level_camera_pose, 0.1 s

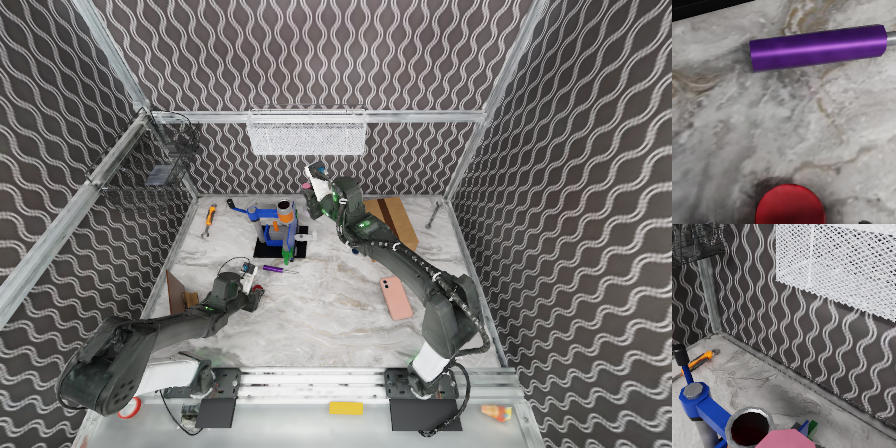R -78 533 541, -64 19 75, 76 0 65, 22. L -274 857 383, 22 72 66, 95 0 -31, 55. Camera 883, 0 79 62, 100 -1 0
R481633385436519575576500565022 L431714346522572566595500469055

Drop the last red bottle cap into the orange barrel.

R481633385436519575576500565011 L432716347522571567595500468056
